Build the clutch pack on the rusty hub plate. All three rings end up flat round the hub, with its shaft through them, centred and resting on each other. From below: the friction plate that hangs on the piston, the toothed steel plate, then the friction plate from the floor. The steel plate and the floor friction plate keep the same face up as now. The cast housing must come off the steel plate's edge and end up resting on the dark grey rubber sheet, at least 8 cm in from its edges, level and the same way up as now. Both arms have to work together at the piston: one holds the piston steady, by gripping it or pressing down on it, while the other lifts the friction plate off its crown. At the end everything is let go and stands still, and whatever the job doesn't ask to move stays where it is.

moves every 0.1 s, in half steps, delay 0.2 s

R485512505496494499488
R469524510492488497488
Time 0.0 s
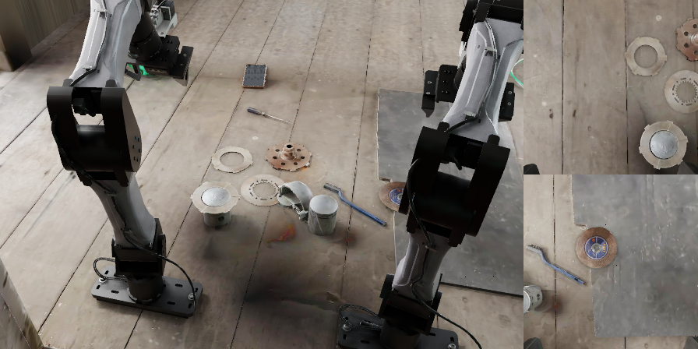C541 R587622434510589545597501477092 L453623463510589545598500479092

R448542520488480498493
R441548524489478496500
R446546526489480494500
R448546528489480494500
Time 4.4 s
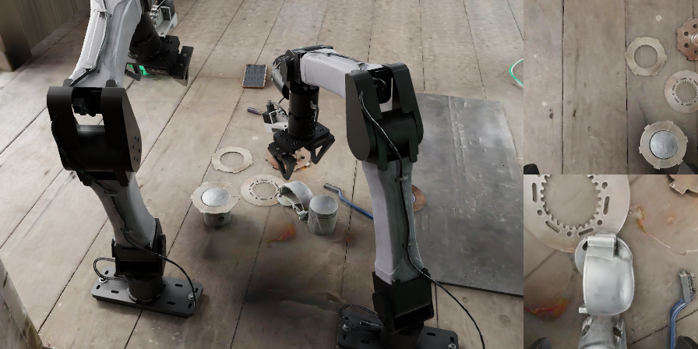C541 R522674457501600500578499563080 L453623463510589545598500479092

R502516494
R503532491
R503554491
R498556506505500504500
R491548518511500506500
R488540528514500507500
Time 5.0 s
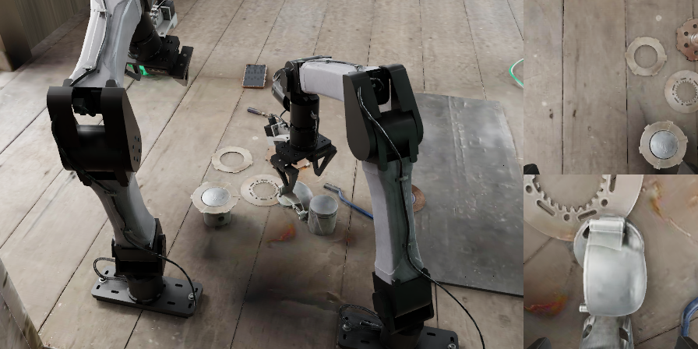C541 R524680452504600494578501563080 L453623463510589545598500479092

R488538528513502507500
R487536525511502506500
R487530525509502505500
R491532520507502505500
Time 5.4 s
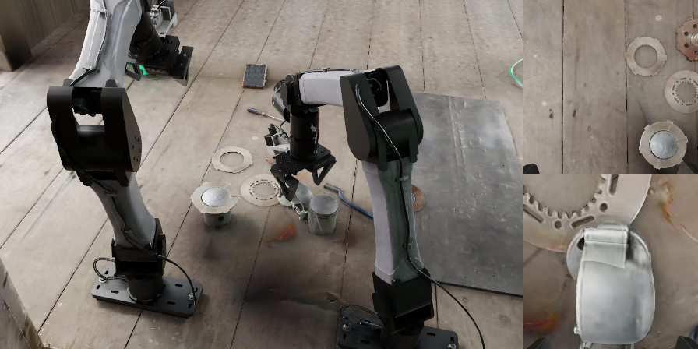C541 R524686453503600496577500563080 L453623463510589545598500479092

R490532518505502504500
R490532516
R490534516
R491532514
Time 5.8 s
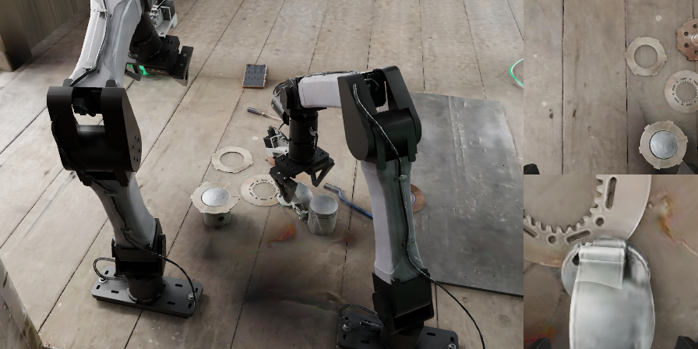C541 R523688454502600498577500563080 L453623463510589545598500479092

R492526512
R492520512
R492516512
R494514511
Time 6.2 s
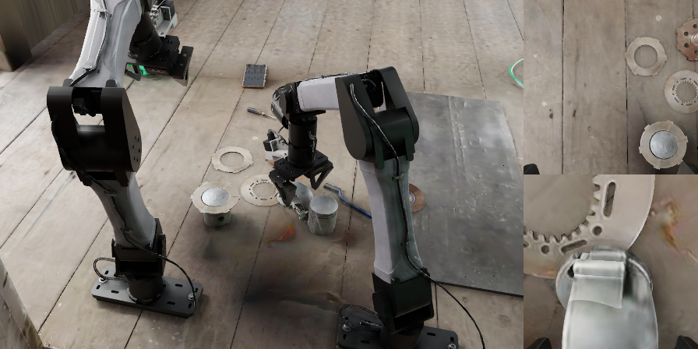C541 R523691455502600498577500563080 L453623463510589545598500479092

R494514511
R495512509
R496508505
R497504503
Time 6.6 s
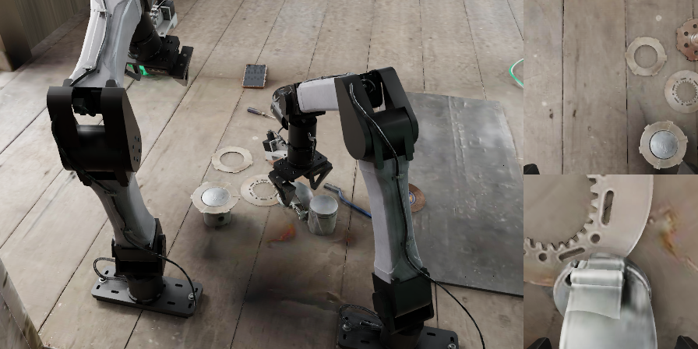C541 R523692456502600499577499563080 L453623463510589545598500479092

hold
hold
hold
hold
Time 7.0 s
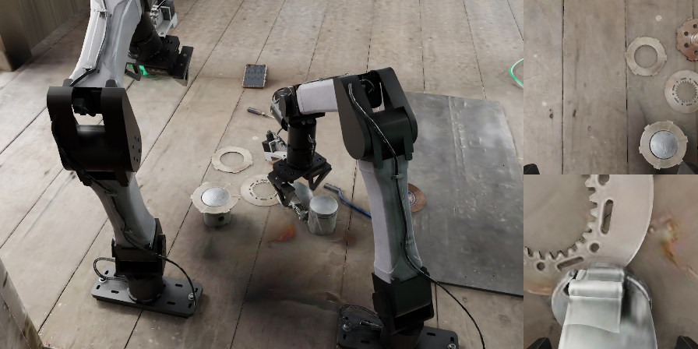C541 R522693456501600500578500563080 L453623463510589545598500479092

hold
R500498500501500498460
R500498500501500498460
R500498500501500498476
R500498500500500500491
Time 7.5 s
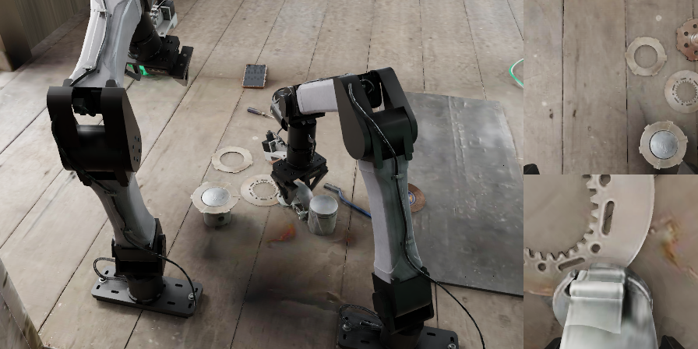C541 R522693456500600500578500563054 L453623463510589545598500479092

R500498500500500500491
R500498500500500500491
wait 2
R499480502
R496460505
R494426511
R491394514
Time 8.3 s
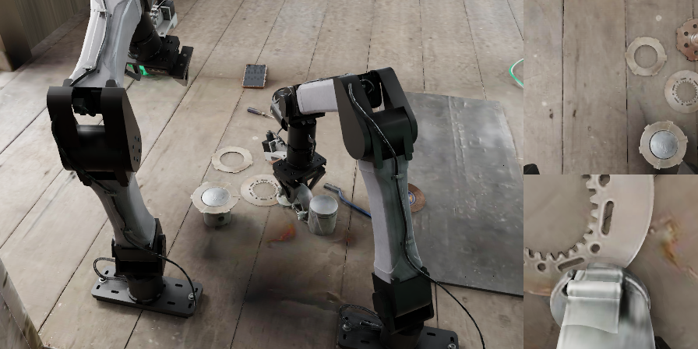C541 R522693456501600500578500563047 L453623463510589545598500479092

R508378507499504497490
R528374493495508496490
R563402478491514495490
R587426469491520495490
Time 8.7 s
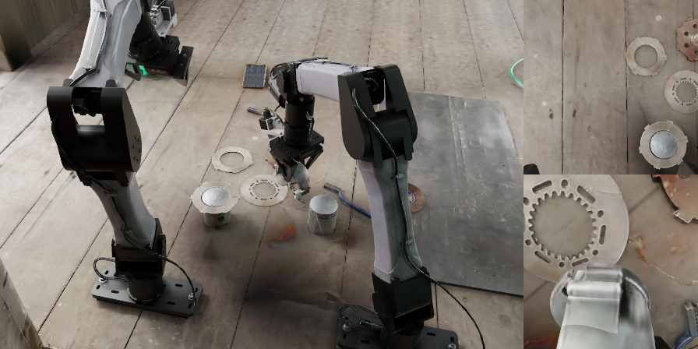C541 R520679461499600503578499563047 L453623463510589545598500479092

R607440468494524498490
R580444473500518500490
R573448473503516499490
R574454475503516499490
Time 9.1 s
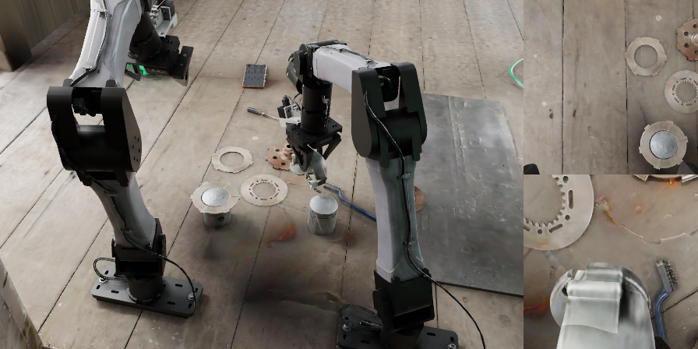C541 R531673460501600498584500554047 L453623463510589545598500479092

R590460473503520499490
R576462478503516499490
R576462478504516499490
R576464478504516499490
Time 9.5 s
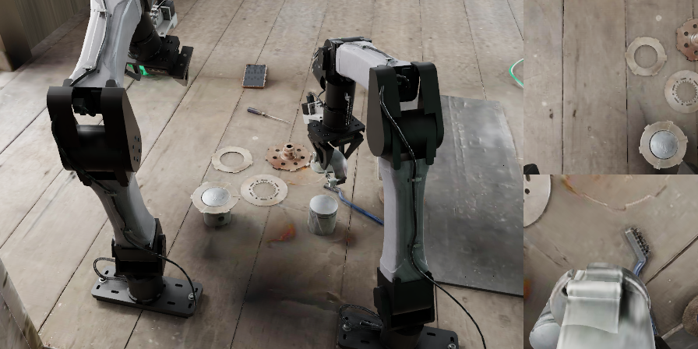C541 R542670458501600498589500545047 L453623463510589545598500479092

R588468474504518499490
R572466483506512500490
R572468483506512500490
R572468483506512500490
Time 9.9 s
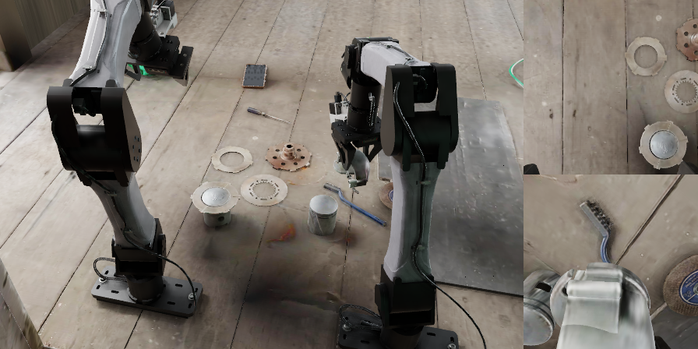C541 R554670456501600497594501534047 L453623463510589545598500479092

R584470479506514500490
R567470484507510498490
R567468484507510498490
R569468484507510498490
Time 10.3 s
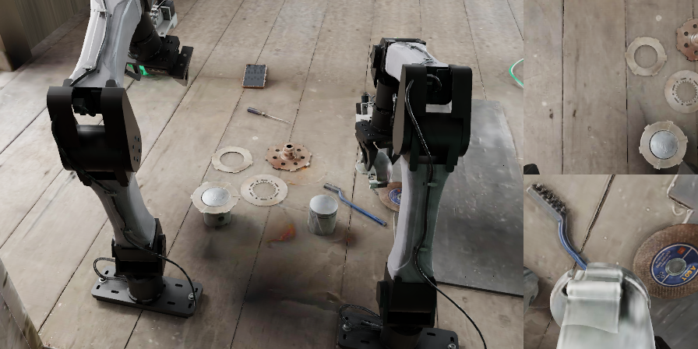C541 R565669455500600496597501524047 L453623463510589545598500479092

R583470481507514498490
R568470482507510498490
R567470484507510498490
R569472484507510498490
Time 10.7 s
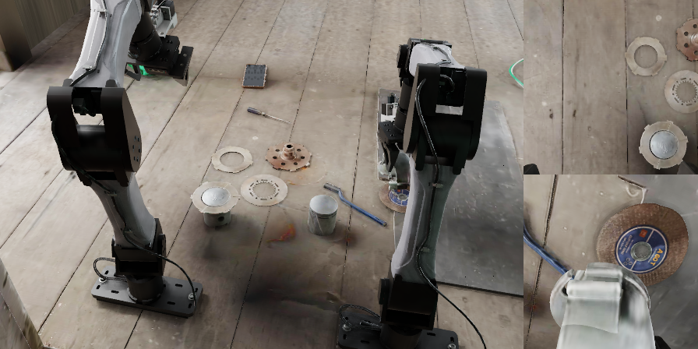C541 R576669453500600496599501514047 L453623463510589545598500479092

R582474484508514496490
R568474488508510496490
R567482492508510496490
R572490496508510496490
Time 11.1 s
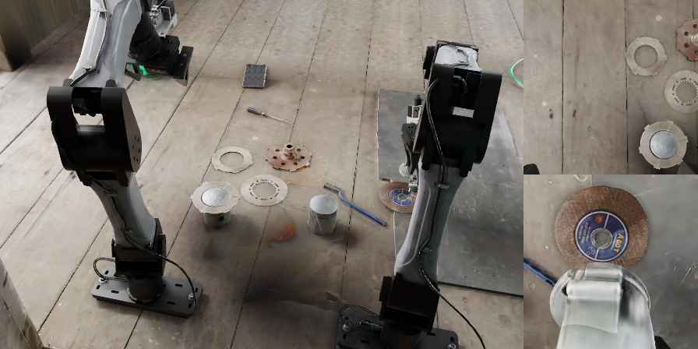C541 R587669451499600496600501504046 L453623463510589545598500479092

R586498497508514496490
R571498502508510496490
R568510507508508496490
R567520509508508494490
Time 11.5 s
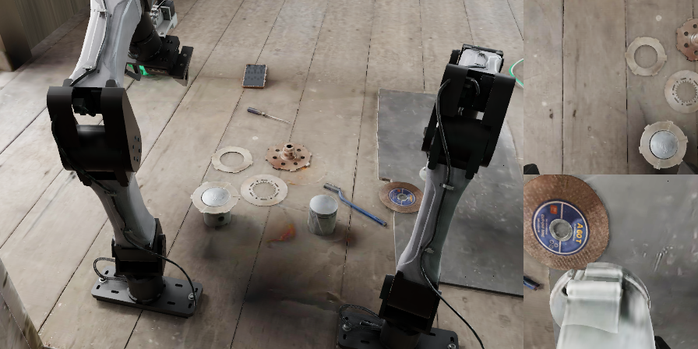C541 R597671448498600496600501495046 L453623463510589545598500479092

R578532508508510494490
R565522508508508494490
R557532505508506494490
R546536508506504494490
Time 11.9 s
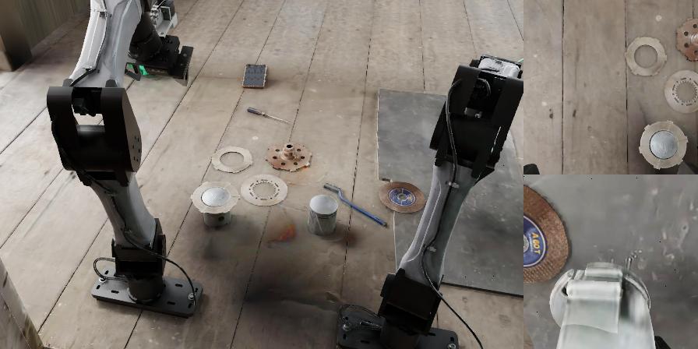C541 R606676447498600496599501487046 L453623463510589545598500479092

R543544505506502496490
R540544499503502497490
R532538499
R522530504506498496490
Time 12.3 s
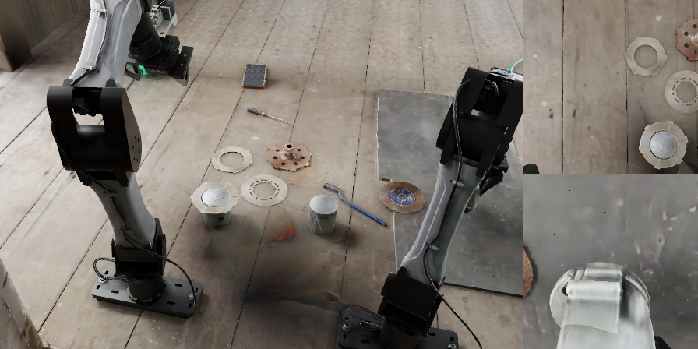C541 R612682448499600497598501483046 L453623463510589545598500479092

R515526505504496495490
R513522505503496497490
R514520503
R512514502
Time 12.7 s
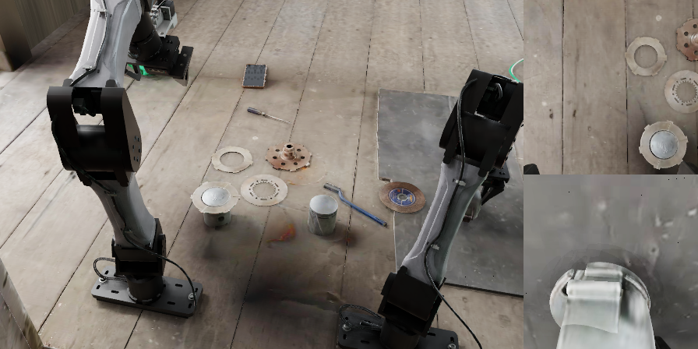C541 R613687447499600498598501481046 L453623463510589545598500479092

R513514500
R513516500
R511516500
R511510498
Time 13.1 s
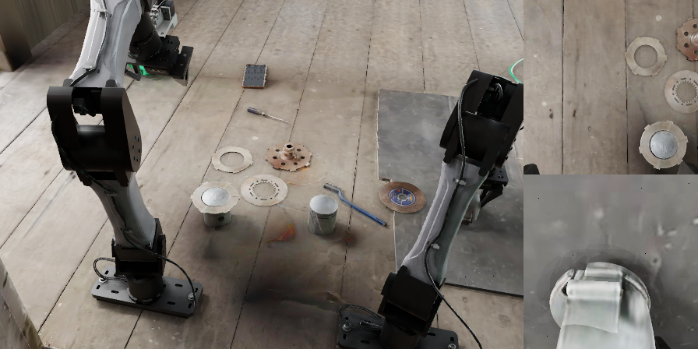C541 R614690448499600498598500481046 L453623463510589545598500479092

R511504500
R511502500
R511502500
R511502500
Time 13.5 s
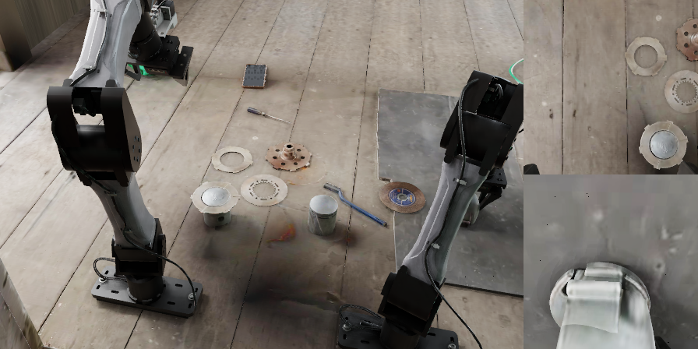C541 R614691448499600498598501481046 L453623463510589545598500479092

R511502498
R510502497
R510500497
R507502498
R509502499
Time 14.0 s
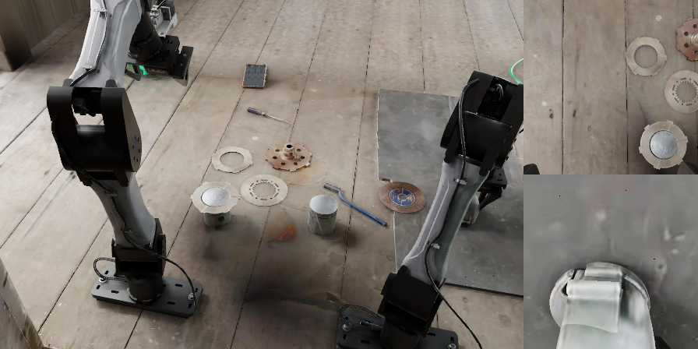C541 R614691448498600498598502483046 L453623463510589545598500479092

R507502498
R507502498
R509502499
R509500499
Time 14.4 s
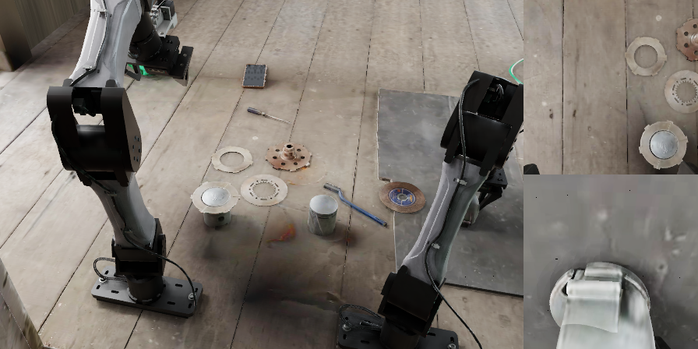C541 R614691448498600499599502483046 L453623463510589545598500479092

R509500499
R509502499
R509500499501502496540 L500500500500500500488
R507500498501502496540 L500500500500500500488
R504496499499502497531 L500500500500500500493
R495492502498500499508
R490492503
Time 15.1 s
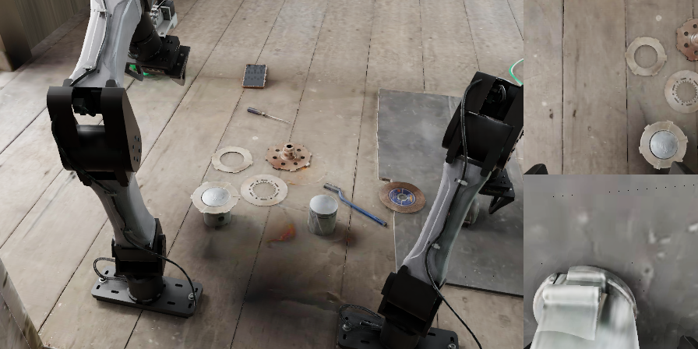C541 R616693447500600500598500482086 L453623463510589545598500479081

R490492503
R491492501
R493492502
R493470502 L502514494503506499500
R496448501 L504530489503514497500
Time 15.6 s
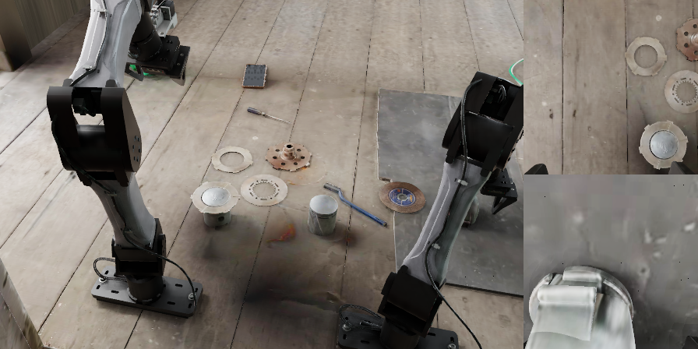C541 R616693447500600500598499483091 L453623463510589545598500479081

R494424498 L510548478506524494500
R492408493 L513550475513530492500
R489408488 L516538480518532491500
R464414487501498504500 L520536486520534490500
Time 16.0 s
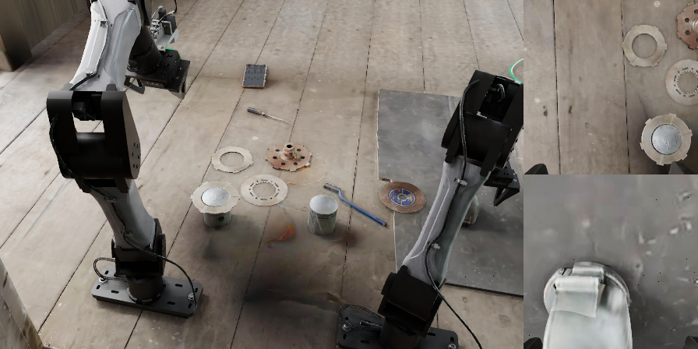C541 R616687449501600500599499483091 L453631460513590542597498474081

R438424484499496508500 L520538490520536490500
R417430483498494512500 L522546486519538490500
R436448488499498510500 L519524494516530491500
R434454489500498511500 L519522494518530491500
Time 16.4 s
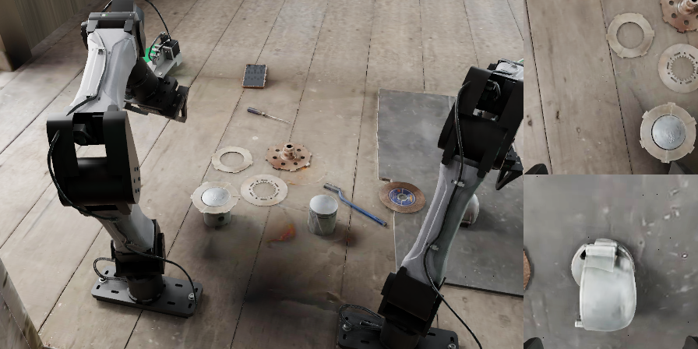C541 R612676449500600499599500486091 L454641455522587543592496462081

R425458490502498511500 L520528490519532490500
R407454493504496514500 L520546479517534489500
R420462491504498514500 L520530486514528490500
R416478485502498518500 L521526488516530491500
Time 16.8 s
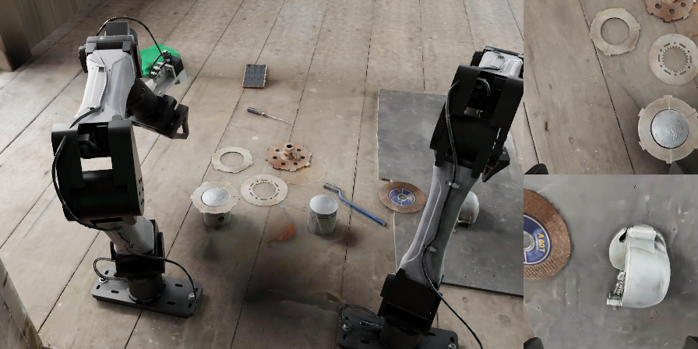C541 R603670449499600498600501490091 L455648453530585544587495450081

R411492481500500519500 L522530486519534490500
R399496481497498520500 L521544478517536489500
R415494487500498517500 L521530482514530490500
R417492488500498517500 L522528485517530489500
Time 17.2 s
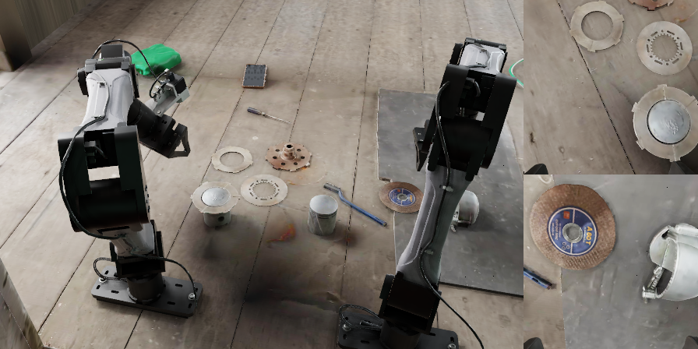C541 R592666449495600500600505495091 L457656450538582542580494440081

R414494484500500519500 L523532483517532489500
R402496484500498519500 L522546474515534486500
R418496486500498517500 L522530480515530488500
R418494486500498517500 L521530482515530488500
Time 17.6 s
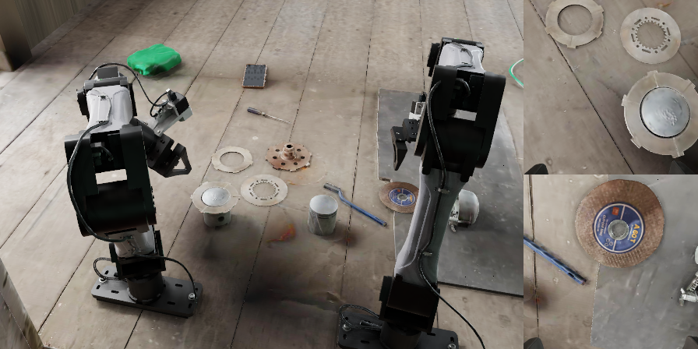C541 R580666449491600499600509499091 L458663447546580539571493430081

R417494490500500517500 L524534481515532488500
R405496487500498519500 L523550472514534486500
R419496490500498517500 L521536478511528487500
R420496491500500517500 L520532479513528488500
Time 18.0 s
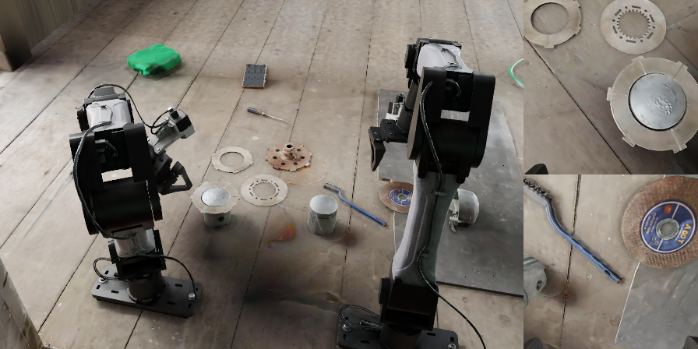C541 R568666448486599498599514504091 L459670443553577536562495421081

R418494492500500517500 L523532478514530486500
R407496493500498517500 L523546470512532485500
R422494493502500518500 L521532476510526484500
R424496494502500518500 L521520482511522487500
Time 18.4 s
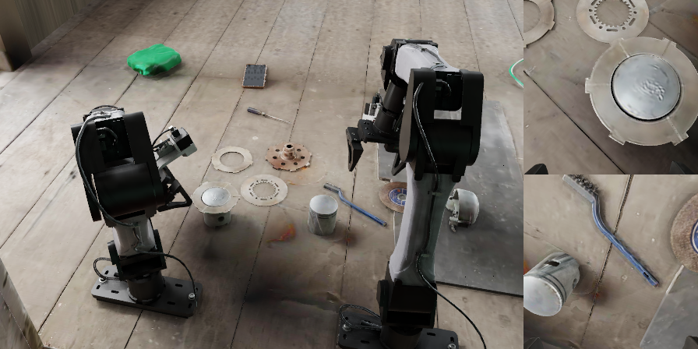C541 R556666447483598495598518508091 L460678440559574532551497414081

R420496497502500518500 L520514486511518487500
R407494499504498518500 L519518481507516486500
R420496499502498518500 L517514483505512487500
R421496502502500518500 L515502486505508487500
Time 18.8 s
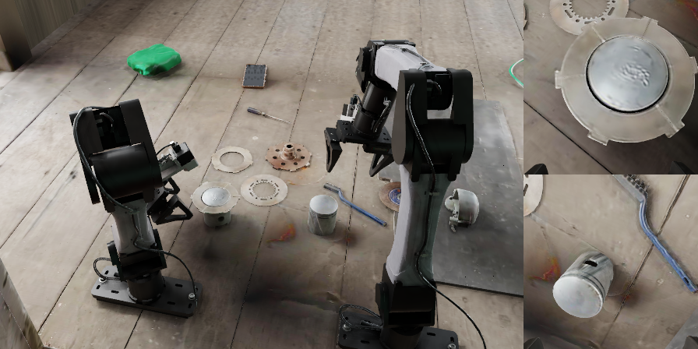C541 R545666446479598493597522512091 L461683438563572528541499409081

R418496505502500520500 L516494491502504488500
R406498507502500520500 L517492489500502487500
R420498510502500518500 L517494487498500487500
R419498514500500519500 L517494487496500486500
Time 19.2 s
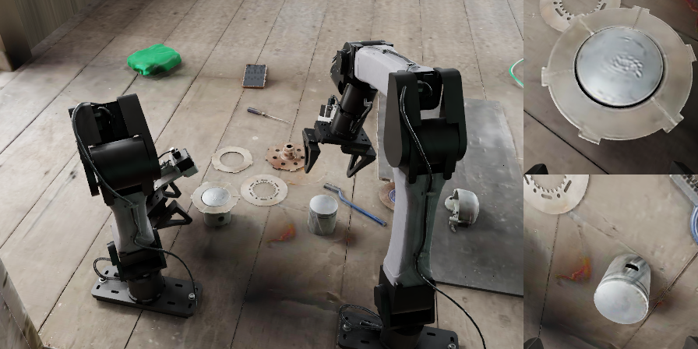C541 R533665445475597492595526516091 L461685438564571527537502407081

R416502517500500519500 L515494488496500488500
R401502516497498520500 L510494491496500492500
R418502511498498518500 L508498490494500494500
R417506513498498518500 L505500491495500496500
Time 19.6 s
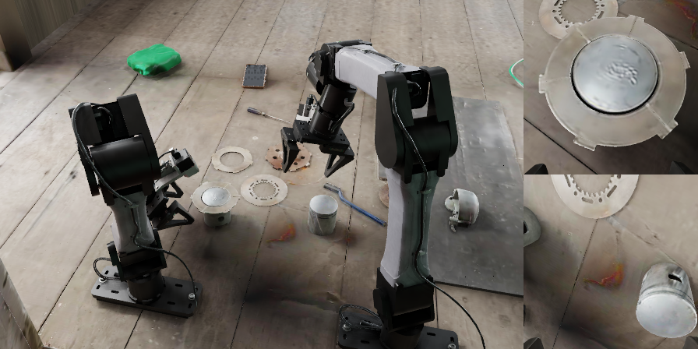C541 R522665444471595491593530520091 L463685438567569528537501407081

R415512512498498518500 L503500492
R402518514497496520500 L502500494
R418514511498498518500
R421518512498498518500
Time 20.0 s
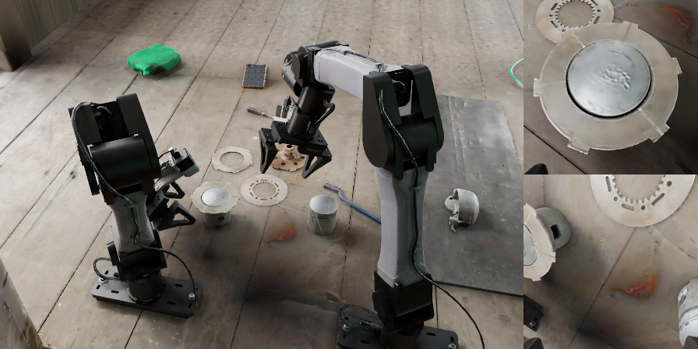C541 R511666444468594488591534523091 L463684437569568527537499407081

R427518514498500518500
R426522516498500518500
R428522511498498518500
R437516510498498516500
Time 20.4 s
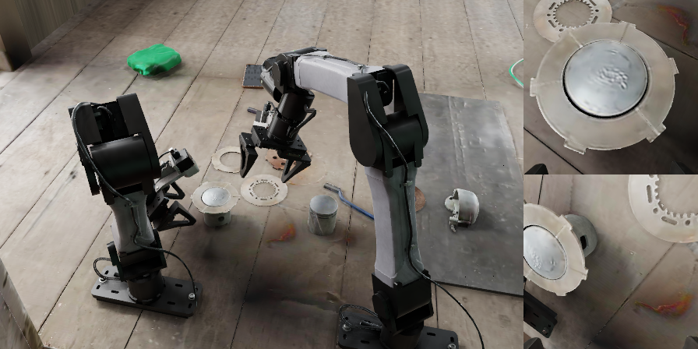C541 R501669444465593486589537526091 L464684436569567526537498407081

R447512513498500516500
R453510513499500515500
R457512512499502515500
R460512511497500514500
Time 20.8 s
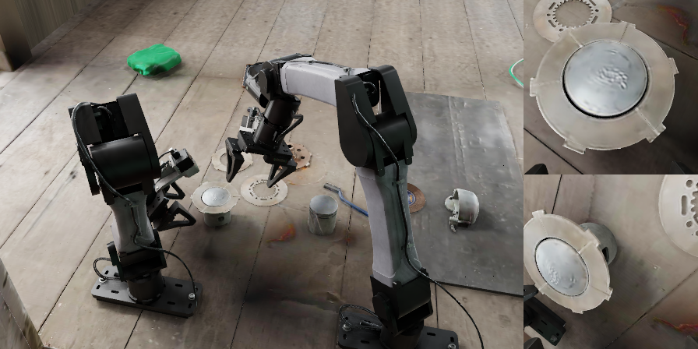C541 R494671444463592484588540527091 L464684436569567526537498407081

R461510509497500514500
R461512509498500512500
R461510508498500512500
R468508508498500512500
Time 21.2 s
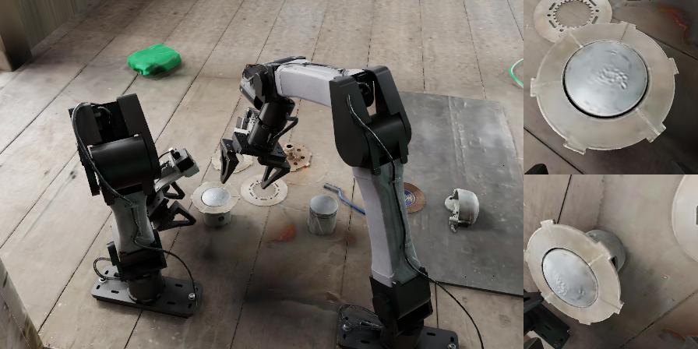C541 R491673444462591484587541528091 L464684436569567526537499407081

R473506510498502512500
R478504509498502512500
R478504509498502512500
R480504508498502512500
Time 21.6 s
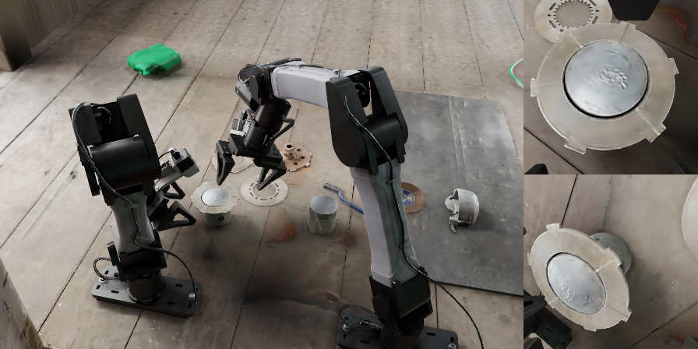C541 R490674444462591484587541528091 L464684436569567527537499407081

R480504508499502510500
R483504507499502508500
R490504505
R495502502
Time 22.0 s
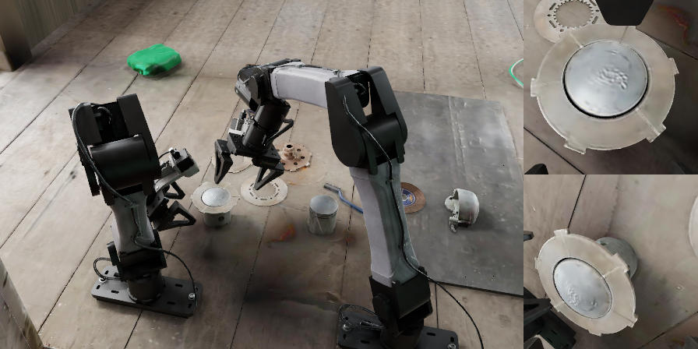C541 R488674445459590484586544528091 L464684436569567527537499407081

R497500501
hold
hold
hold
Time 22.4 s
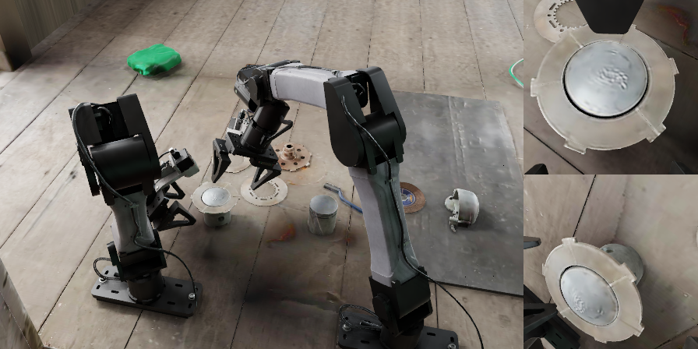C541 R487674445457589484585546527091 L464684436569567527537499407081

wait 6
R502518501
R499534504
R500550506
R501558504
R501548503
R503532503
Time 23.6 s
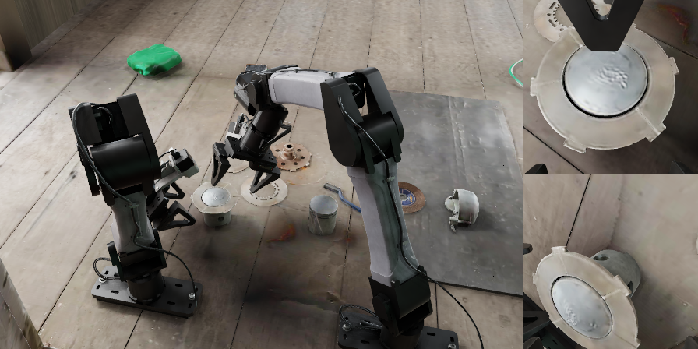C541 R486678446457589484585546527091 L464684436569568526537499407081

R507520505
R508518501
R510518497
R512518496501498498500
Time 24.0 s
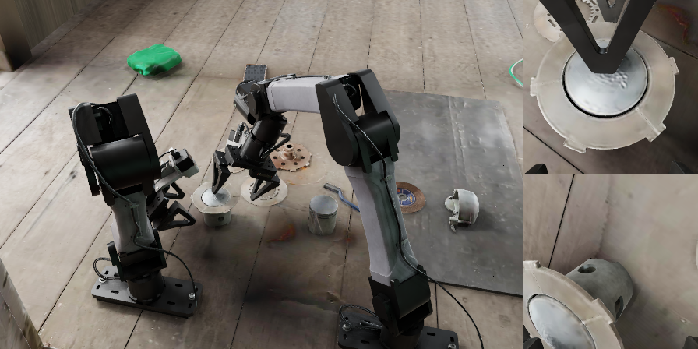C541 R486683446457589483585546527091 L464684436569568526537499407081

R513518498499498496500
R515516499
R518522498500498494500
R520526497499500491500
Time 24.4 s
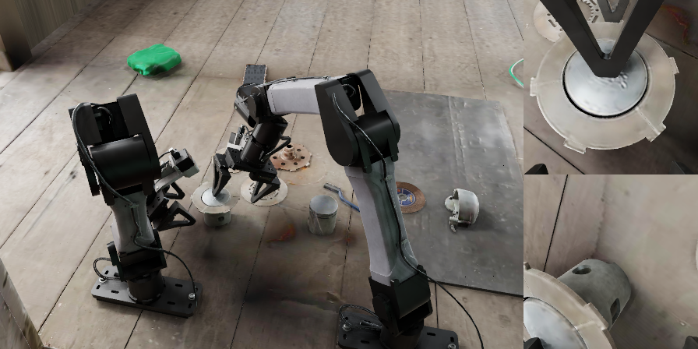C541 R486684446457589483585546526091 L464684436569568526537499407081

R523530495500500489500
R523530495500500489500
R523530495500500489500
R523530495500498489500
R523530495500498489500
R523528495500498487500
R523528495500498487500
R523528495500498487500
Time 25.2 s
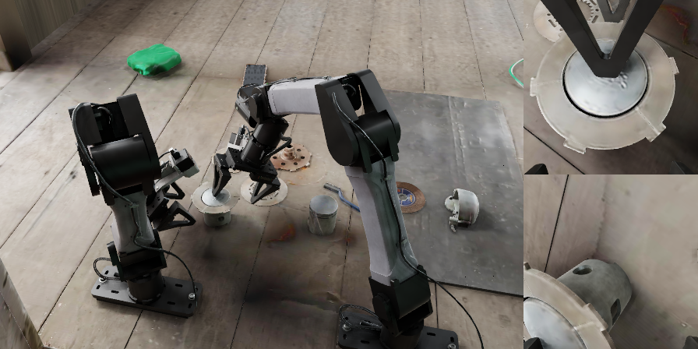C541 R486684446456588483584547526091 L464684436569568526537499407081

R523528495500498487500
R523528495500500487500
R523528495500500487500
R523526495501500485500
R523526495501500485500
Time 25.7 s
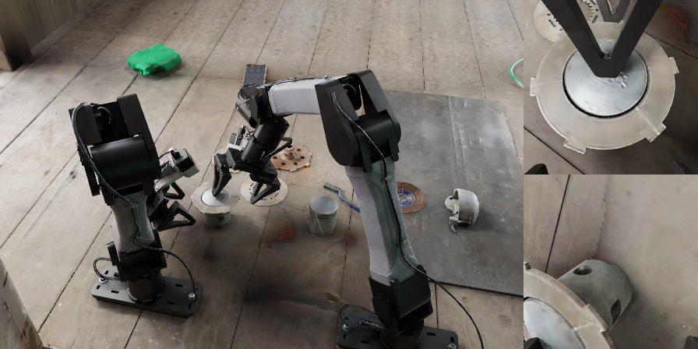C541 R486684446455588482584548526091 L464684436569568526537499407081

R524526498501500485500
R524526498501500485500
R524526498501500485500 L509500505500500500509
R522526497501498485500 L516500508500500500509
R522526497501498485500 L523500512500498500506
R522526497501498485500 L524500515
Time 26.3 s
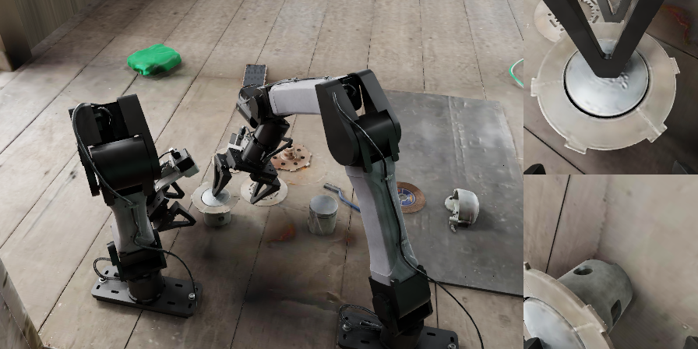C541 R486684446455588482584548526091 L464684436569568527537499407086

R522526497501500485500 L524500517
R522526497501500485500 L521500518
R522526497501500485500 L515500518
R522526497501500485500 L513500517
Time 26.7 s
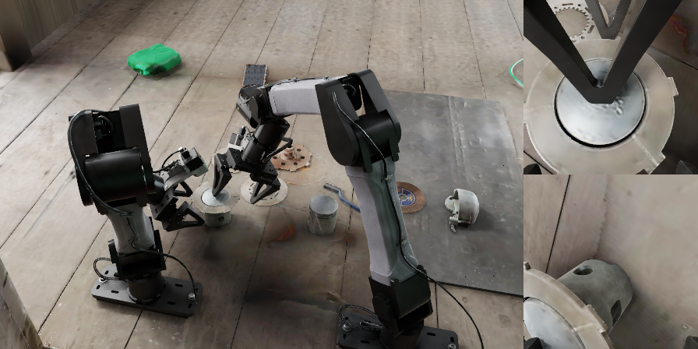C541 R486684446455588482584548526091 L468684437569568526536499407089

R522526497501500485500 L511500517
R522526497501500485500 L514500515
R522526497501500485500 L512498515
R522526497501500485500 L512498515
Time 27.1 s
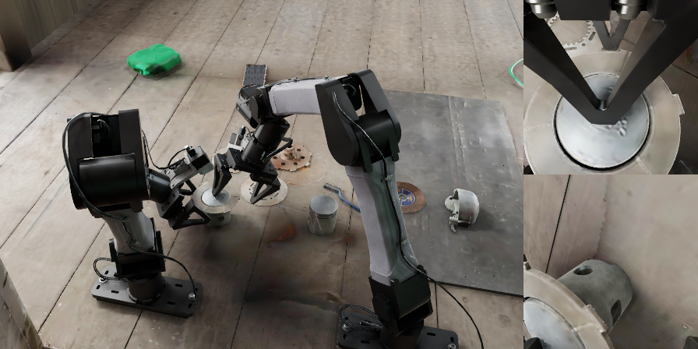C541 R486684446455588482584548526091 L471684439569568526537498407089

R522526497501500485500 L509498512
R524526498501500485500 L505500510
R522526497501500485500 L504500508
R522526497501500485500 L502500507
